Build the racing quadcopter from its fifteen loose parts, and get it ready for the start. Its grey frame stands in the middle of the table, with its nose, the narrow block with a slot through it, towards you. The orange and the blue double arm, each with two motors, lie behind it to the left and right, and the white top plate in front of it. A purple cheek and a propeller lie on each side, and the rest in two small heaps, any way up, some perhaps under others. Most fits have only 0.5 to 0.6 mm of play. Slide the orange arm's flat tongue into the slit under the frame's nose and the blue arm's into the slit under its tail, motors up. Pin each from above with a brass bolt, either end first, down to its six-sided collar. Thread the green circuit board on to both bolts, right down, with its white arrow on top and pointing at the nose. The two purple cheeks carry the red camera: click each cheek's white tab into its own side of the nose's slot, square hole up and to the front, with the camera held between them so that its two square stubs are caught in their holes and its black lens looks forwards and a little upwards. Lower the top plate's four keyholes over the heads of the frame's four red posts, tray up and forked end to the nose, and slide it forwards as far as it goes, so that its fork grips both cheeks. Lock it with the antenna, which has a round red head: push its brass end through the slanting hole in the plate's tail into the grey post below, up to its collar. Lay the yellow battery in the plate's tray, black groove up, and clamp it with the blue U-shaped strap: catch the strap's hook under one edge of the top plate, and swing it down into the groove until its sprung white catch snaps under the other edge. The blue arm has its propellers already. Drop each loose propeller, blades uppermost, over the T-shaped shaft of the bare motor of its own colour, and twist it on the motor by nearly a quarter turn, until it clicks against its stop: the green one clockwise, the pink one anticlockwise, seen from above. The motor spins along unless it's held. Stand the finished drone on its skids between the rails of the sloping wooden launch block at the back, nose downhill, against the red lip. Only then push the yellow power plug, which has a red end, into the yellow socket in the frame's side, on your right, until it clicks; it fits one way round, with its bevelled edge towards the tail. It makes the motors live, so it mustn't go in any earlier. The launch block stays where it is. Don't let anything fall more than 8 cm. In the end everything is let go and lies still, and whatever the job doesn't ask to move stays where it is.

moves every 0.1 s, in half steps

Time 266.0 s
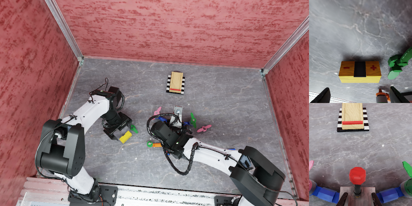C562 R527690330518554582598498480029 L466697312524594475569502572075

R497426483508502503500
R494418491510504507500
R496430502511504505500
R502446504509506504500
R507456505510506502500
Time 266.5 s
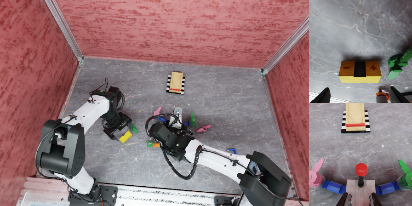C562 R526684327517555582598499481029 L466697312524594475569502572075

R505458506510504502500
R503456507510504502500
R503456507510504502500
R502460508509504504500
R500470507508502503500
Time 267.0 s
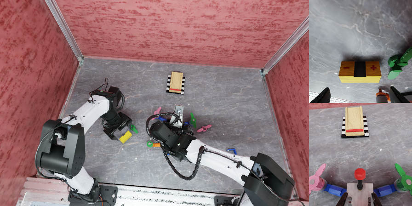C562 R526680327518552583598501479029 L466697312524594475569502572075

R501486503
hold
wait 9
L504512498496500495500
L507522497492502490500
L506530495489500488500
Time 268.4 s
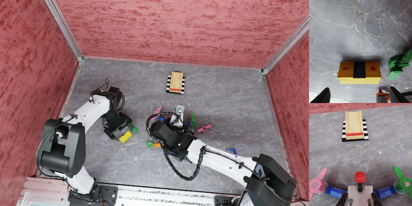C562 R526678328518551584598501478029 L467698311525593473570502572075

L506532495489500488500
L502520497492500490500
L502510497496500492500
L505512496499502494500
L507516497
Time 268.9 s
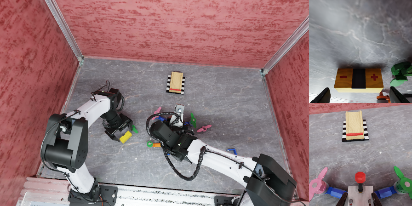C562 R526678328518551584598501478029 L467701311528591470570502572075

L507522497
R500504500 L507524493
R500504500 L507526490
R500504500 L507522490
R501504498 L506516495
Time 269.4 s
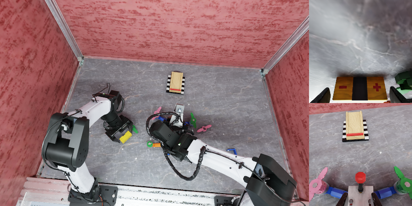C562 R526678328518551584598501479029 L467704311528591471570501572075

R501504498 L505510496
R500504500 L506508495
L505508493
L505508493
L505506493
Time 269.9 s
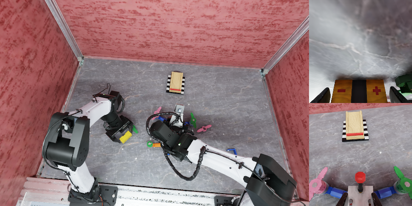C562 R526678328518551584598501479029 L468705311529591470570501572075

L503504495
hold
hold
hold
hold
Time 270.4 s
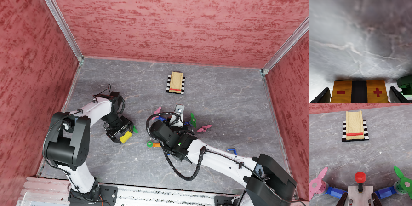C562 R526678328518551584598501479029 L468706310530591470570501572075

L500500500500500500472
L500498500500500500472
L500498500500500500485
L500500500500500500489
L500500500500500500489
L500500500500500500489
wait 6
R523498484490506508500 L497478493494500501490
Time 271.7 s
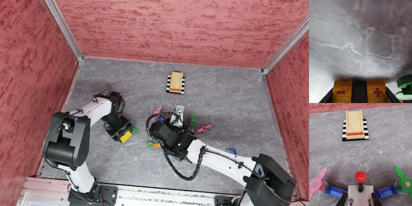C562 R526679328518552584598501479029 L468706310530591470570501572059

R544496468480512515500 L497456486492500502490
R581508432456528535513 L505426496501510496490
R612512405438542554513 L516400511514518490490
R625512394425556570515 L536394525535534481490
R619518388416562576509 L552396531550544474490
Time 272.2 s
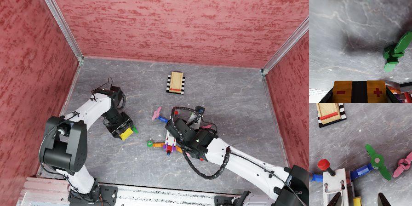C562 R541680318514576563589518459047 L471695311531591472576494565059

R604522392414562574512 L562406531558552469490
R593522394415558573508 L566414538562556467490
R586520397418552572512 L565422540567558466490
R581512398423548573508 L565426540571560464490
R594514402429546570512 L564428534574562464490
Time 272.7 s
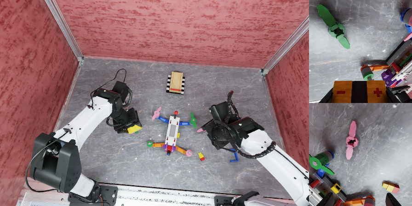C562 R565683307492597521553522418065 L482683314540591489589464529059

R603514408434544566508 L564432527574562464490
R620528415446542557505 L576432521588580457490
R628538424453540550500 L587426519607596448490
R607550430463532540500 L593422516621608441490
R585550437473524532500 L595416517630614435490
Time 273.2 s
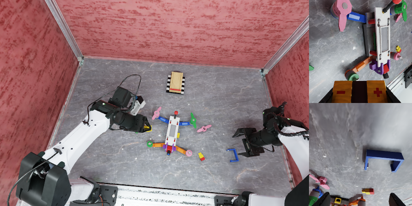C562 R597692297468595502512506401072 L494677312561579502574444464059

R539538444481512524500 L594420519633616434490
R509528452485506519500 L593426516636616434490
R491512464490500515500 L595438517632608436490
R485502475494500513500 L597450521627602437490
R485494483495500511500 L606474530606584445490
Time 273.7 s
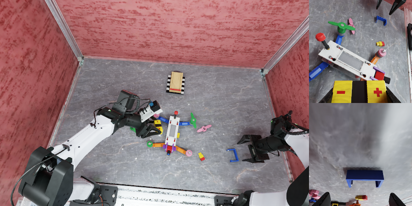C562 R601698292463593498508502400072 L509674312584554495514470406059

R485494483495500511500 L613486537593570450490
R484494481493500510500 L602506529569550460490
R485494483493502510500 L589516523552538468490
R485494483493502510500 L556514517534522475490
R487496484493502507500 L536510515524514480490
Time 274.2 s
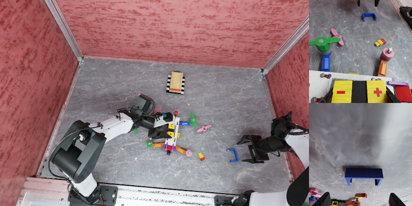C562 R601697291461592498508501400072 L523687312586547482486489402059

R490496486494500505500 L524488519523508482490
R494498491 L517476517520506482490
R498498496 L515472513519506484490
L512474511515506486490
L512476508515506486490
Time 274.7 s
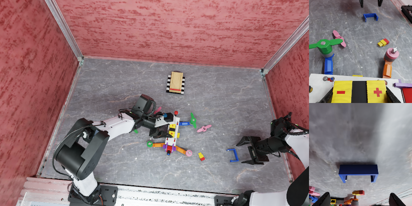C562 R599697290459591496508499400072 L524688313587545483484493401059

L512476508514506487490
L509478508512504489490
L507484507508504491490
L505488506506502495490
L504492505
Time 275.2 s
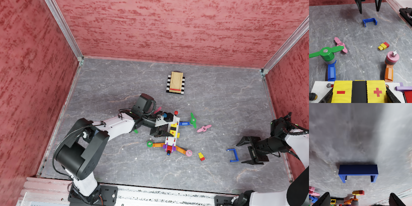C562 R599697290459591496508499400072 L525686314589542483482499402059

L502494504
L502496504
L501498503
L501498503
L501496503
L501496503
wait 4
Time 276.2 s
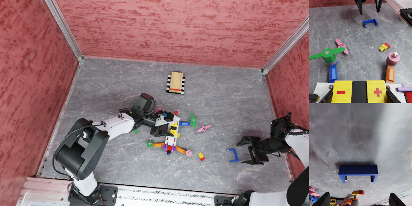C562 R599697290459591496508499400072 L526685314589541483482500402059

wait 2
L497508501502500504490
L497514501503502507490
L496518502505502511490
L496522502505502513490
L494526501504502512490
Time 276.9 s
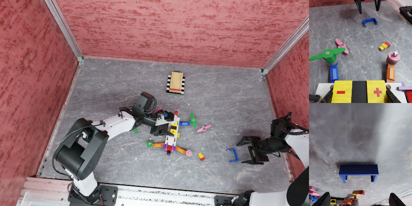C562 R599697290459591496508499400072 L526685315588543483480502402059

L494526498502500511490
L494526498500500510490
L496522499500500507490
L497520501500500507490
L499520502
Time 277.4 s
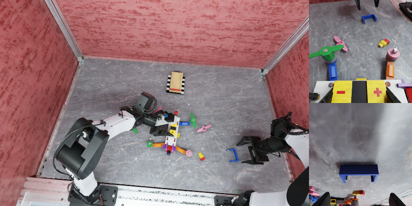C562 R599697290459591496508499400072 L525686314587546482479501402059

L499516502
L498510499
hold
hold
hold
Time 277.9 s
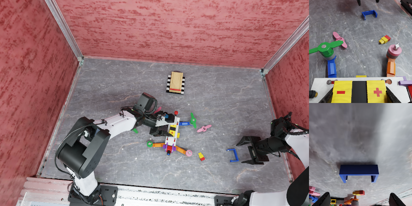C562 R599697290459591496508499400072 L525688314586548482479501402059

hold
L500500500498500496490
L501502503497498493490
L501504503497500493490
L500506500497500493490
L498510496496500495490
L496508495496500495490
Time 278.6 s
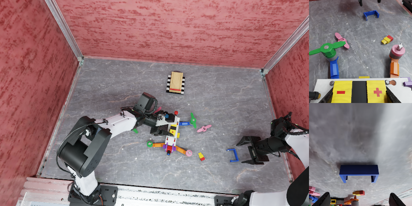C562 R600697290459591496508499400072 L526688316587547484480503402059

L497510493493500495490
L497510493493500495490
L500512490492502497490
L499512487492502497490
L499510487492502497490
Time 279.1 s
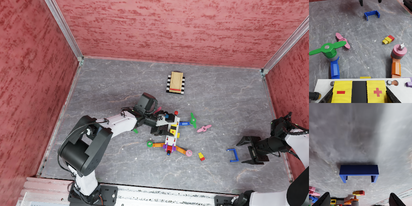C562 R600697290459591496508499400072 L526689316587546484480504402059

L498510489492502497490
L496510488491502499490
L495510489491502499490
L495510489491502499490
L496510488491500499490
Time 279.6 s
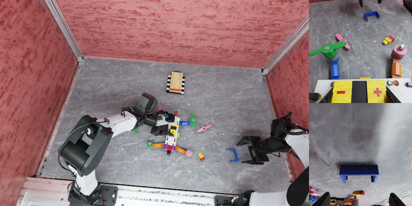C562 R600697290459591496508499400072 L526689316588545483480504402059

L495510489493500500490
L495510489493500500490
L495510489493500503490
L495510489493500503490
L497508491493500503490
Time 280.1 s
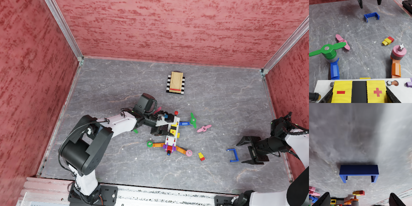C562 R600697290459591496508499400072 L526689316588544483480504402059

L497508491493500503490
L496508492495500504490
L496508492495500504490
L496508495
L497508498
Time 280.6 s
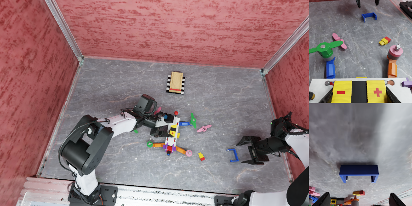C562 R600697290459591496508499400072 L526690314588544481479500402059

L501502503
L501502503
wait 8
L499500502
L500500500500500500490
L500500500500500500517
L500500500500500500517
L500500500500500500513
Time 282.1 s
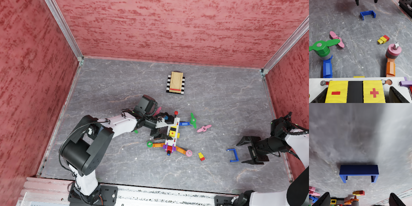C562 R600697290459591496508499400072 L526691313587545480479499402074

L500492507
L500492507
L500492507
L491482506
L481472504498500499500
L473458503
L466444503
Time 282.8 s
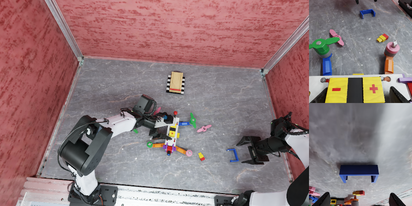C562 R600697290459591496508499400072 L523690313586547480479497402075

L473436508502500494500
L482428512507502490500
L495434511509504487500
L502438511513506485500
L508442510514506483500
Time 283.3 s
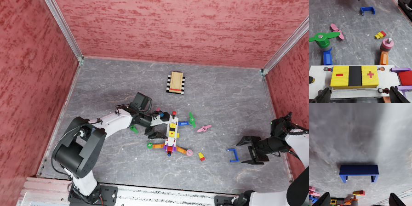C562 R600697290459591496508499400072 L519689314585549480482492402075

L509442511514506483500
L511442512515506481500
L511440512515506481500
L510446510514504483500
L508460506509504487500
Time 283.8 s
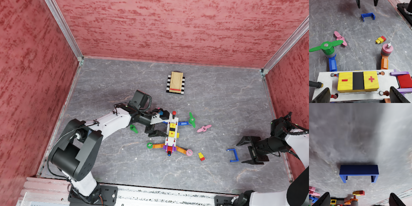C562 R600697290459591496508499400072 L520683315587546481480498402075

L505480503504504491500
L503496502
L502504501
L502508501
L500510500
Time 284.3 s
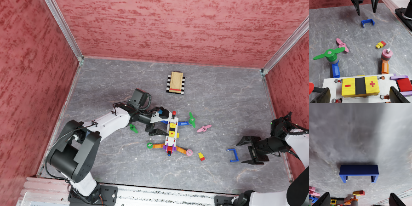C562 R600697290459591496508499400072 L520680315588543481479501402075

L500510500
L500510500
L500510500
L500510500
L500508500
L500506500
hold
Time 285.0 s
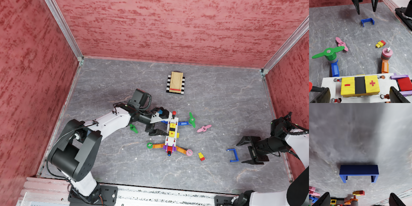C562 R600697290459591496508499400072 L520681315588543481479500402075

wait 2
R496512502
R494524505503500499500
R495524504
R490526498
R487524494497500501500
R487520494
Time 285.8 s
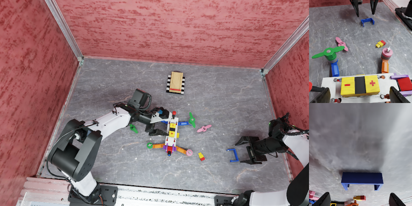C562 R599700291460592497509501400072 L520681315588543481479500402075

R490514493
R492516494
R492520494
R489524495
R488524492
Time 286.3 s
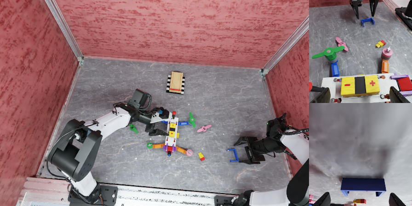C562 R599703291460592497510501400072 L520681315588543481479500402075

R487524491
R488520489
R488516492
R490512493
R492508494
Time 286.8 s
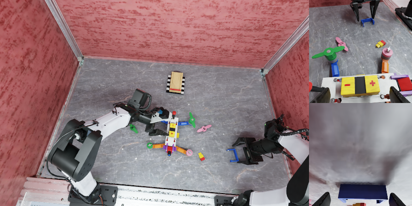C562 R598705291460592497510501400072 L520681315588543481479500402075

R491508492
R492508490
R492506490
R491506492
R495502497
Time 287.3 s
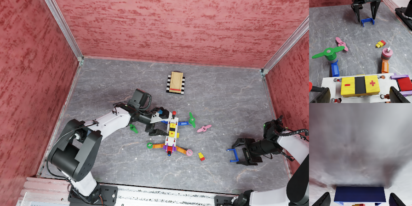C562 R598706290460592496509500400072 L520681315588543481479500402075

R497500498
hold
hold
R500500500501500503471
R499500502501500503471
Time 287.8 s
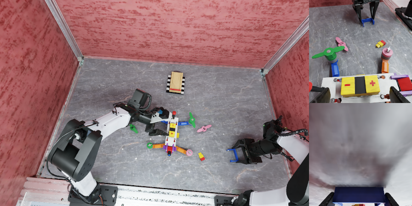C562 R598706290460591496509499400058 L520681315588543481479500402075

R499500502501500503484
R499500502502500501488
R500498500500500500488
R500500500500500500488
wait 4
R496478495496500502490 L486490510489480509500
R495456489493502503490 L472482519477462516500
R496432502497508493490 L455488522465442522490
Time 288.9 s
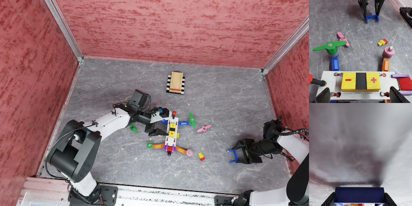C562 R597704289459591494508497400056 L518682316587547485488491401073

R501414520503514482490 L446488526460428526490
R478398546528504456490 L442496528457420526494
R454392563547490435490 L441504529456416528500
R425396562564476425490 L438510523455414530494
R422404567577472424490 L435512516455412530494
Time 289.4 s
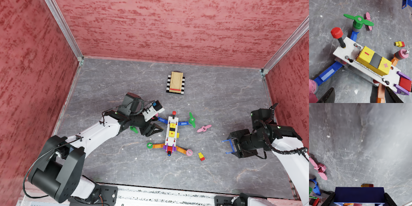C562 R583685297483597514525519405056 L508684319578562509536468413062

R429420567579474428490 L433514505455410530500
R436428568581476432490 L430520495452410530500
R440428573583478436490 L421520487443396536494
R438420576588478440490 L414518477437382542494
R426414578593476443490 L412512476434372546491
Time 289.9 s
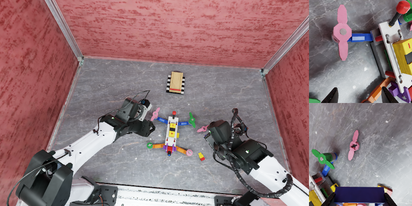C562 R563676302507585552565536432056 L496688317550583523583460462054

R414410574595474447490 L418498482436370546494
R402422568589474449490 L421492494442372545491
R396426562585474454490 L420506496439376545494
R394440555574480464490 L422524507444390542500
R396450547564484471490 L428526516451404536500
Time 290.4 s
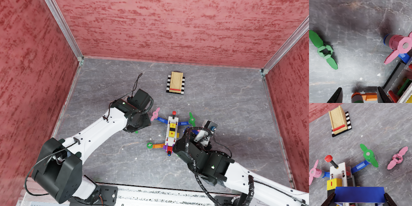C562 R540673308509557582590531469056 L488688320516598514591480537044

R403470545551492482490 L425536524463424528500
R407482543541496490490 L420544527472440522500
R434484535531502497490 L429546504479460520500
R458482529526504501490 L443542487480476518500
R480466522524506507490 L465522480488488514500
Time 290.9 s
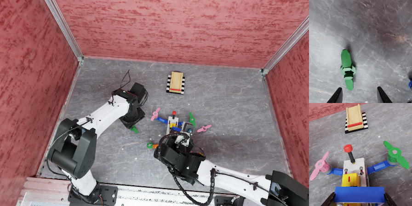C562 R527680312509547588595521479056 L479696326503600503576495564044

R487464518520506506490 L473512479490494510500
R493464514518506505490 L476508478492496509500
R495464514518506505490 L478506480492496509500
R494462513517506507490 L478506480492496509500
R496464512517508507490 L476506481493496510500
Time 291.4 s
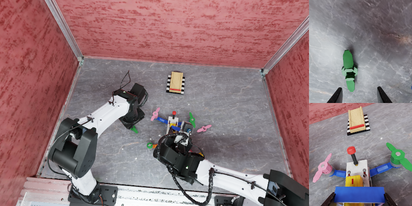C562 R526680313509545589595523479056 L478697325502600502576497565044

R498468510514508505490 L480506484494498508500
R497472508512506504490 L485502487495498507500
R497480505508504503490 L491498492
R498488503 L495498497
R499494502
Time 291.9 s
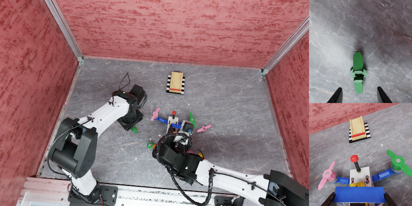C562 R526676314511540591594525478056 L476698324499600500575501566044

hold
hold
hold
hold
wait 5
R497510501501496503490
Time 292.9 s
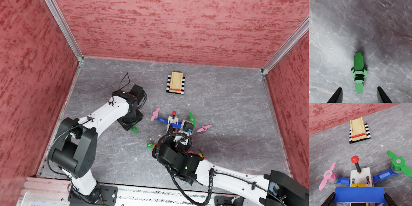C562 R526676314511540591594525478056 L475698323499600500575501566044

R495518504502494504490
R492526504502492504490
R492536502502490501490
R490532500502490501490
R493532500500492500490
